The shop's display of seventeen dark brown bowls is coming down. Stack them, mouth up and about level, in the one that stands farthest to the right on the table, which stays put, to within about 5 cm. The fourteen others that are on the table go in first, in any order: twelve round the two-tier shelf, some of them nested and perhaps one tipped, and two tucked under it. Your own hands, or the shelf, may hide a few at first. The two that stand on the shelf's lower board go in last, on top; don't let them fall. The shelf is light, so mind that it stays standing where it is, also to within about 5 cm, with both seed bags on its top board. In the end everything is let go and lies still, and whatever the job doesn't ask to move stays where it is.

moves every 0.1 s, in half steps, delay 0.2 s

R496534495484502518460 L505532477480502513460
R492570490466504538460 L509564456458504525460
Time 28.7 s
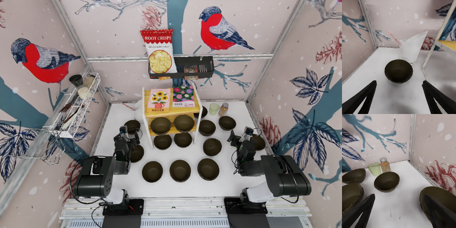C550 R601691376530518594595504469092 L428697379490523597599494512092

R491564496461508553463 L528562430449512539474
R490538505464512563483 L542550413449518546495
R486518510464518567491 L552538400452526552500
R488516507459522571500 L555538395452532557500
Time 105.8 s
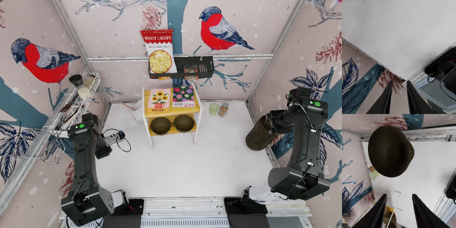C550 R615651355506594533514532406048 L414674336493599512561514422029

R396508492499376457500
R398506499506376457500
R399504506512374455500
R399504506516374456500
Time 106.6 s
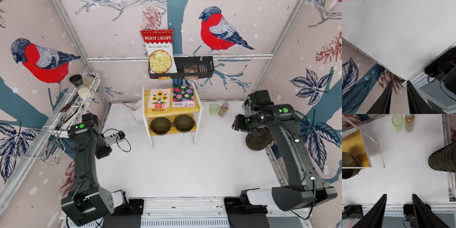C550 R577651355492592539598514487048 L414674336493599512561514422029

R387502513535378456500
R382504514540378457500
R377506518543380456500
R371514519545382455500
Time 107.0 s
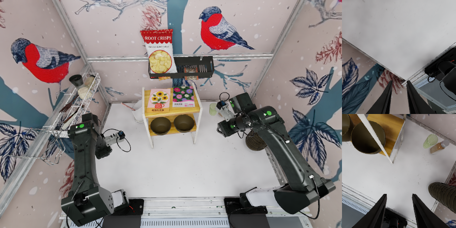C550 R554651355480587545583490555048 L414674336493599512561514422029

R367514522549386458500
R368520520546400465500
R371524519542412472500
R402540520528440478500
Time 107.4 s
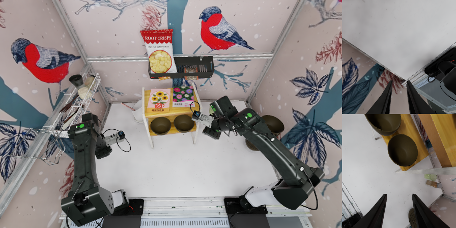C550 R533653355468583547534464587048 L414674336493599512561514422029

R432554521516460482500
R463548517509480487500
R480534513505490492500
R485518505503494495500
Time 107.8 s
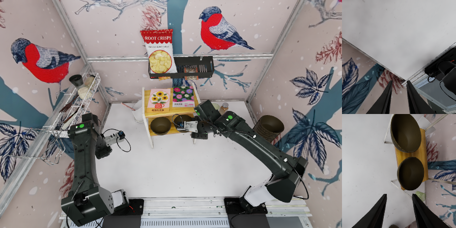C550 R520659356462580546503452588048 L414674336493599512561514422029

R489512502
R491510499
R491512499
R492512497
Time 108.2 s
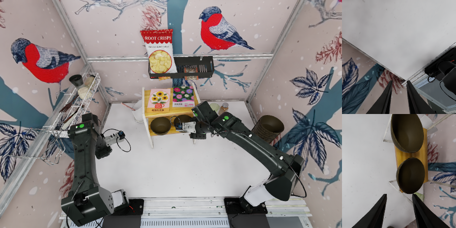C550 R519662358463580547499450586048 L414674336493599512561514422029

R492512497
R492512497
R496508500
R498504499
hold
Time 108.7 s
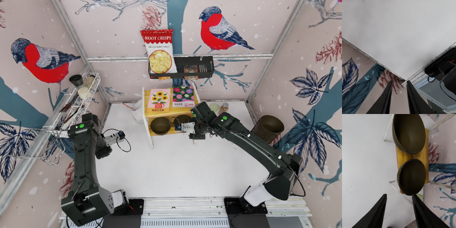C550 R518663357463581546498450586048 L414674336493599512561514422029

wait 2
R482512513501500506500
R466524528503500509500
R461542532500498507500
R462550530498498503500
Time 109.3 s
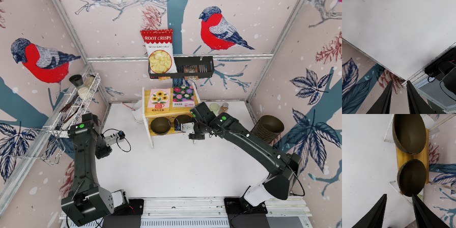C550 R517664358463581546498449586048 L414674336493599512561514422029

R473540520
R481526511498500503500
R486506507500500507485
R488496507502500508485
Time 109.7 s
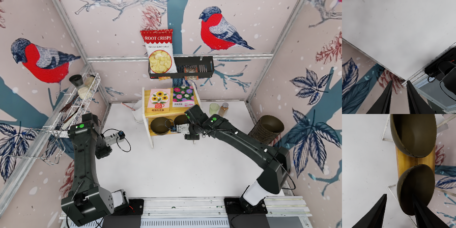C550 R513673362464582545497451587048 L414674336493599512561514422029

R491498496500500507479
R494502484498500506486
R496502476500500504483
R497500475500500504489
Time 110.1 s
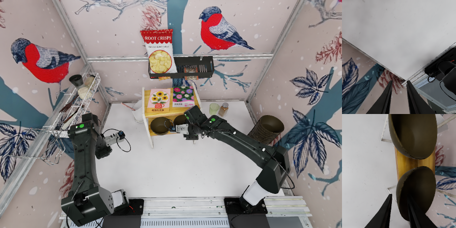C550 R512674363463581546497450586024 L414674336493599512561514422029

R501486484501502506484
R502476494503502507489
R502476497502502508500
R502482497501502506500
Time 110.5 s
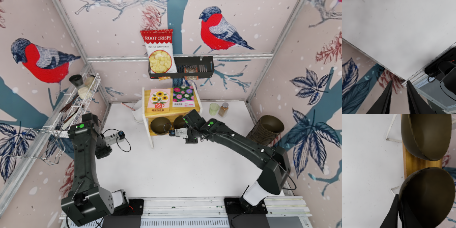C550 R511678360464582544496451587004 L414674336493599512561514422029

R507488493499502502500
R514492490498502499497
R519468462500494496497
R524444440503486495497
R541416403505478496497
R558400380505472496497
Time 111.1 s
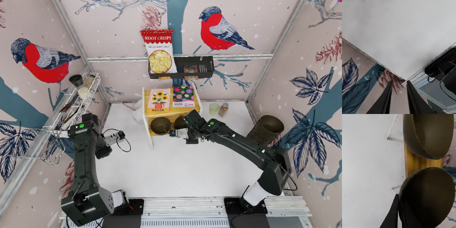C550 R512677358464583543494452588004 L414674336493599512561514422029

R592410386498484499497
R620430399491496499497
R644452435483522501497
R662466466479540503497
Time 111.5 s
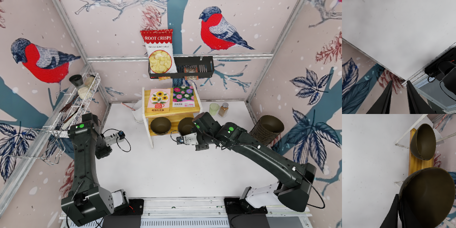C550 R518663344459580543486448584004 L414674336493599512561514422029

R669472499478562505497
R667470514477574509497
R659462526482580513497
R655454536488584516497
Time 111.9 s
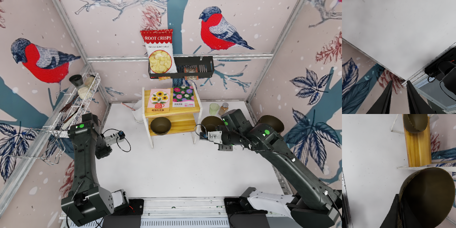C550 R546654340467582547509453588004 L414674336493599512561514422029

R653454539490582515497
R650458544493582515497
R650464548495576516497
R648466550497574515497
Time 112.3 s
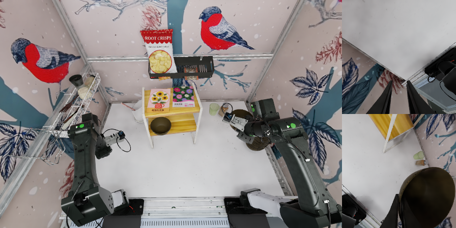C550 R573647350488582555552458574004 L414674336493599512561514422029

R649466553503568514497
R647466556507562512497
R627482550508548510497
R607492547509538508497
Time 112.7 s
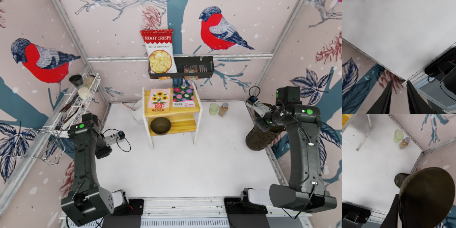C550 R597642359505583556577461550004 L414674336493599512561514422029

R560516529506522506497
R528528516503512507497
R508526505501504506497
R503518499
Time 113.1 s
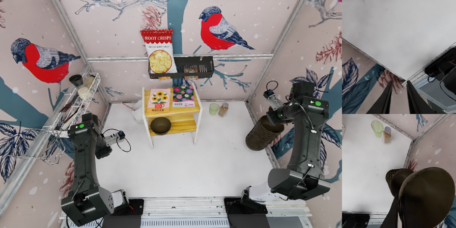C550 R617645367516583553588464530004 L414674336493599512561514422029

R503496499506502502497
R503488499509502501497
R503482499509502501497
R501482498509502501497
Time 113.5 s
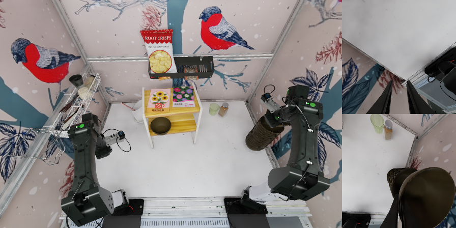C550 R617650367515586550589467531004 L414674336493599512561514422029

R502484497507502500497
R502484497507502500497
R502486497506502502497
R501492498
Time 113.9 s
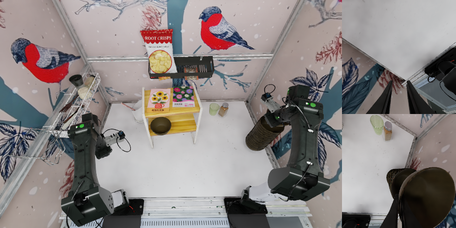C550 R617650367515585551589467530004 L414674336493599512561514422029

hold
hold
hold
R496522502490500505497
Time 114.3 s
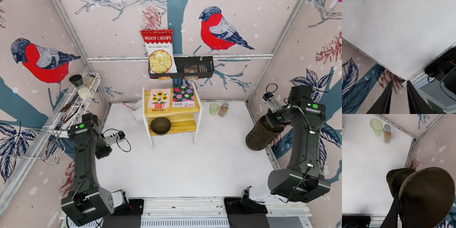C550 R617648366515584553590466528004 L414674336493599512561514422029

R493542503481498511497
R495560504474498514497
R495572504468498517497
R498564503472498513497
R497552501478500512497
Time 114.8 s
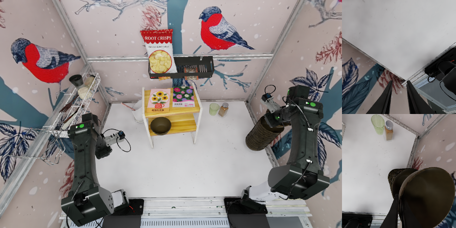C550 R617653368511587548591472531004 L414674336493599512561514422029

R496538495485500509497
R495534490487500506497
R496532488487500506497
R498526489488500504497
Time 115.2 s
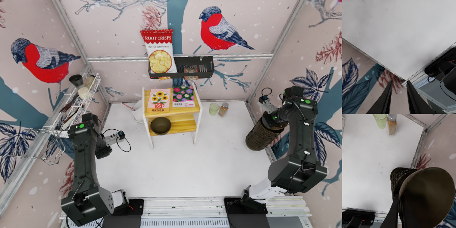C550 R617659369507591541592478533004 L414674336493599512561514422029

R498518492491500503497
R498518492491500503497
R498516492491500503526
R498516492491500503526
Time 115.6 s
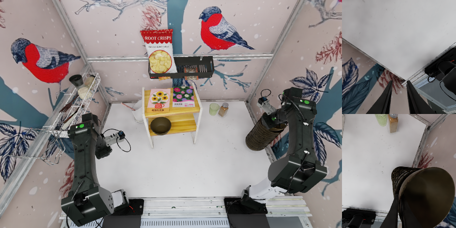C550 R617660368507592540592479533004 L414674336493599512561514422029

R491520480485500505519
R487524468480498509500
R487492465484500506500
R488460466488498504500
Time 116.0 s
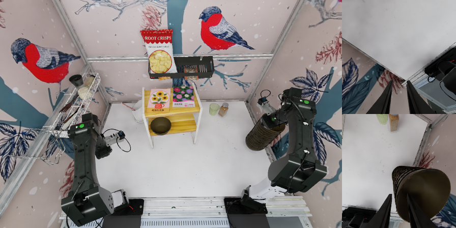C550 R616661367506593537592481533029 L414674336493599512561514422029

R486430481499496497500
R483416489507492493500
R434438484505478492519
R391458480503462492519
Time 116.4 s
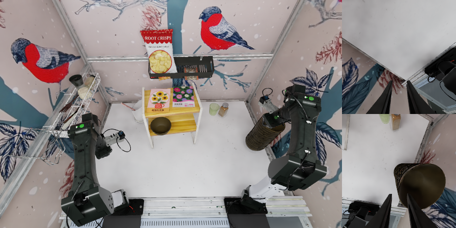C550 R616654365505593536592482533029 L414674336493599512561514422029

R346482477498446492511
R335486472501440491500
R334494474504436491500
R337500481506436490500
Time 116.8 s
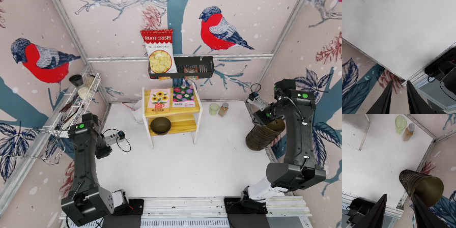C550 R597648364499592540583478551047 L414674336493599512561514422029

R337504488511436490500
R336502497517438492500
R335500498523440493500
R334498500527442498500
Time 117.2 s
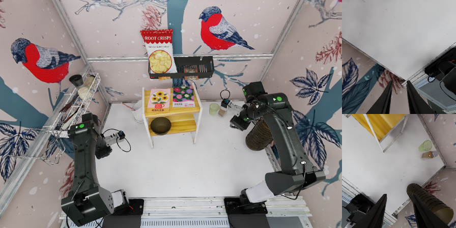C550 R567649360487592538558476578048 L414674336493599512561514422029

R331500501531446501500
R328502506531450503500
R324506508532456506500
R322508511531460511500
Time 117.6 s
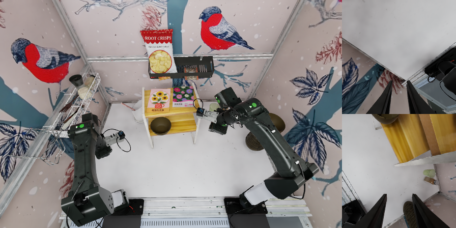C550 R539650356474588540529468590048 L414674336493599512561514422029

R321508509532464513500
R322506507532466516500
R333514505528472516500
R344520502525476513500
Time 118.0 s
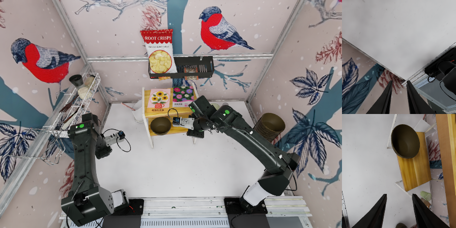C550 R511654353460582541509459591048 L414674336493599512561514422029

R384530511518484509500
R417534518515492507500
R450520523511496505500
R469510518509500504500
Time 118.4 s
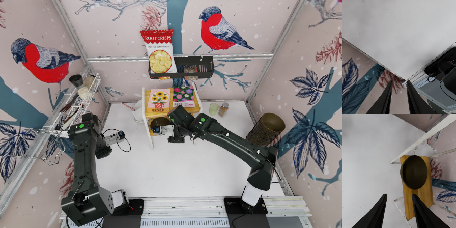C550 R490661351452578539498454589048 L414674336493599512561514422029

R480502513509500504500
R485496509508500503500
R487496509509500501500
R490496508507498500500
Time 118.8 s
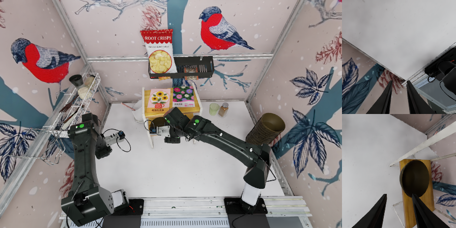C550 R486664353451577540498453588048 L414674336493599512561514422029

R490496508507498500500
R490496505506498502500
R490496505506500502500
R492494505
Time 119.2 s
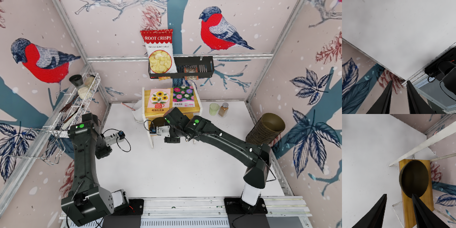C550 R486664353451577541498452588048 L414674336493599512561514422029

R494498501
R497498498
hold
hold
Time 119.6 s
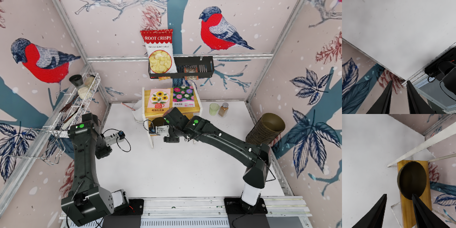C550 R485664354450576543498450587048 L414674336493599512561514422029

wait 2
R484510511500500504500
R467522522500500507500
R461538527
R464548527499500502500
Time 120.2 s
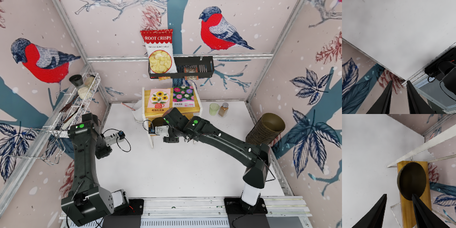C550 R484664355450575543498449586048 L414674336493599512561514422029

R474536522
R483526515
R488508511500500504485
R492498509501502506485
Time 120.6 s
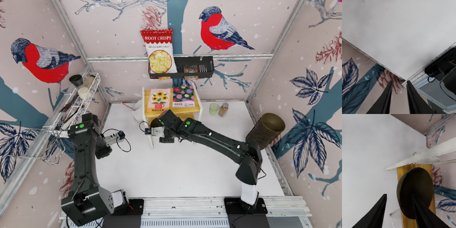C550 R479671358450575543498450586048 L414674336493599512561514422029

R497500498500502504479
R500506488501502503486
R505512482497500501483
R506514475496500500489
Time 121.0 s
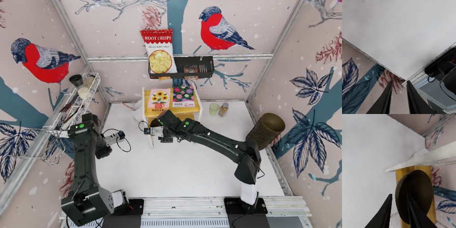C550 R478671359449574544499449586028 L414674336493599512561514422029

R506496483498500503484
R506488490500502504489
R507482493
R506480494
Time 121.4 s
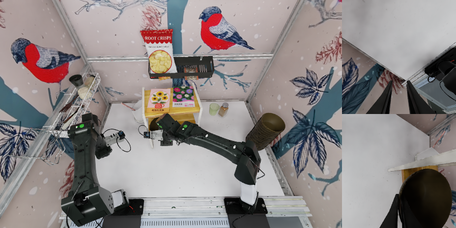C550 R477676357450576542497450587004 L414674336493599512561514422029

R510484492500504504500
R513486491499504502497
R516466482500506504497
R521444475501506506497
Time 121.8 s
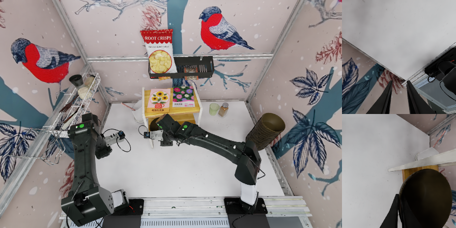C550 R478677356450576542497451587004 L414674336493599512561514422029

R546426458501510506497
R571414448500512507497
R614418438497516505497
R643430433494520501497
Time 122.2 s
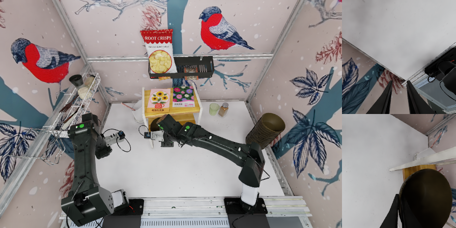C550 R480671352450575543500450587004 L414674336493599512561514422029

R667448436491526499497
R676458444488530500497
R682470460487536501497
R687474475486542500497
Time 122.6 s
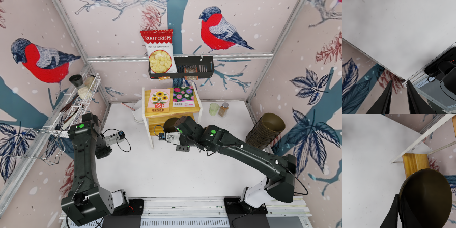C550 R500658341450573546508451587004 L414674336493599512561514422029

R685476493484550502497
R680478504484554502497
R678482519485562505497
R672484527485566505497
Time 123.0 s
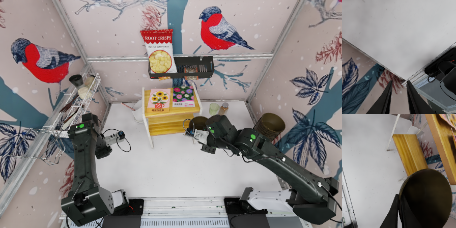C550 R528649340458572554530454584004 L414674336493599512561514422029

R667478536486570507497
R659466540489570510497
R656460546494570510497
R654462549494568510497
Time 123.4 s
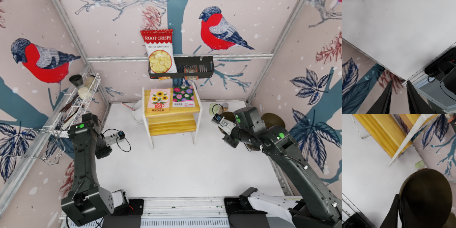C550 R557645348480574564562459567004 L414674336493599512561514422029

R654470553495564511497
R652470555498562511497
R652472555501556510497
R650470558505550510497
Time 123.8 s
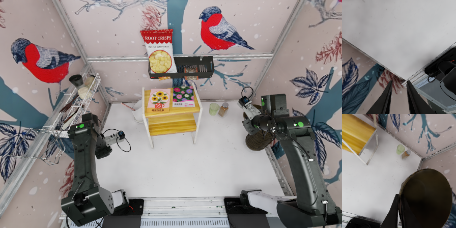C550 R586639359504574567585462537004 L414674336493599512561514422029

R633484552506540509497
R612496548507532507497
R565518532504518505497
R533530519501508506497
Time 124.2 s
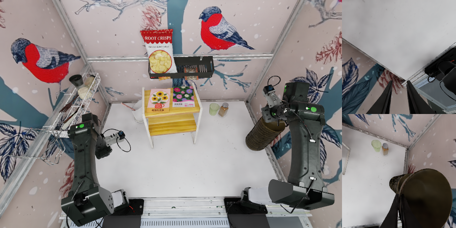C550 R611637368521575563593465510004 L414674336493599512561514422029

R510530506
R504528500500502504497
R504506498
R504488498507502500497
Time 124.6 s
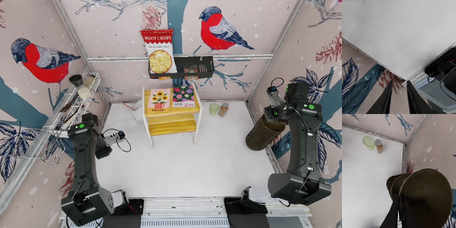C550 R617643371522577559594467507004 L414674336493599512561514422029

R504484498507502500497
R503486495507502500497
R503488495506502502497
R503488495506502502497
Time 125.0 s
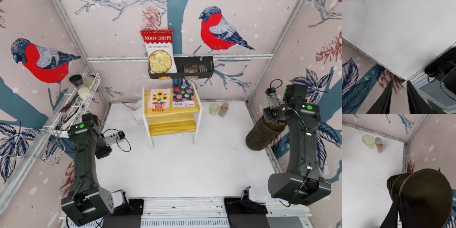C550 R617645372522577559594468507004 L414674336493599512561514422029

R502490497
R501494498
hold
hold
